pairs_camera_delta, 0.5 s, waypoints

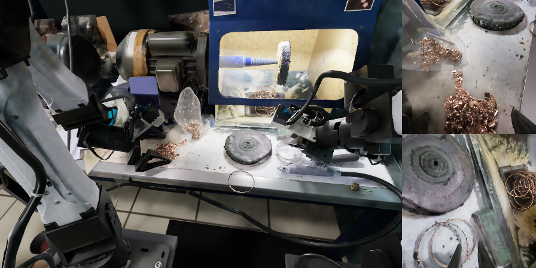R 227 15 511, -28 11 95, 40 -89 22, 15. L -100 37 561, 83 21 51, 26 66 -70, 88. Camera 430, -9 -71 -70

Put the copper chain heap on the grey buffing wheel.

R: position x=+0 y=+0 z=+0 rotation rx=+0.0 ry=+0.2 rz=+0.0 grip=-1 | L: position x=+0 y=+3 z=+2 rotation rx=-0.4 ry=+0.1 rz=-0.1 grip=-11
